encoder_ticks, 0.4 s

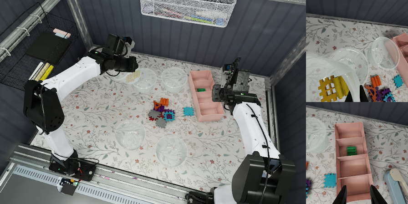R joints 7 89 73 -30 -3 -6, 433 -248 200, 67 13 -73, 22 -97 3, 35. L joints -15 103 89 -31 8 -19, 474 146 211, 63 -32 -70, -12 -94 32, 8. Camera -94 -89 864, 51 14 -85, 25 -97 0
2129,3064,2878,1706,2012,1980,35,1873,3221,3056,1694,2135,1832,8

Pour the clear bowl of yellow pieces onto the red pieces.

2130,3067,2879,1706,2012,1979,36,1793,3150,2968,1816,2143,1672,5
